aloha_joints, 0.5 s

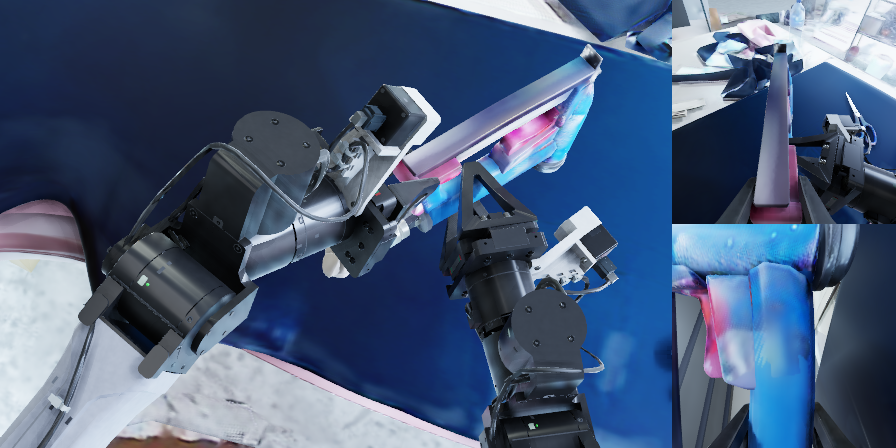R joints 35 92 57 32 -4 97, 408 73 274, 78 63 -5, -13 8 -99, 41. L joints -12 69 83 -39 15 4, 351 111 371, 79 -44 -42, -47 -88 4, 29. Camera 39 19 1054, 33 17 -93, 46 -89 0
[-0.215, 1.211, 1.450, -0.678, 0.266, 0.075, 0.31, 0.611, 1.601, 1.003, 0.562, -0.075, 1.689, 0.45]

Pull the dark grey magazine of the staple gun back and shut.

[-0.240, 1.309, 1.512, -0.577, 0.209, 0.012, 0.00, 0.627, 1.590, 0.999, 0.633, -0.125, 1.665, 0.00]
